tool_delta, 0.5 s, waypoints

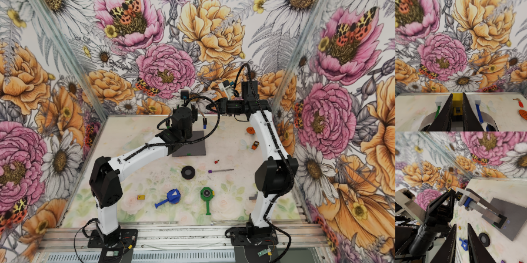R 53 525 577, -91 30 29, 41 74 53, 20. L -54 518 607, -3 1 100, 100 3 3, 17. Camera 887, 0 77 64, 100 0 0

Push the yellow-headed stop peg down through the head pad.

R500500500500500500501 L499500500501501498483
